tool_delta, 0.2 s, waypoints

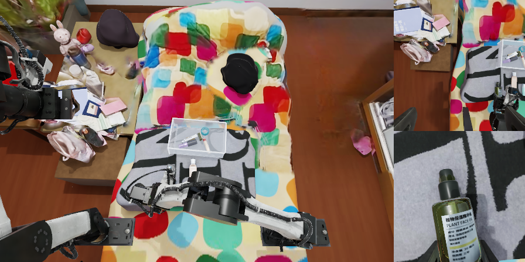R -118 929 196, 0 92 40, 98 8 -19, 41. L -349 471 306, 0 88 48, 100 -1 0, 94. Camera 964, 1 89 45, 100 -1 0

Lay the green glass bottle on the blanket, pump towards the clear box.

R504500505500506501513 L500500500
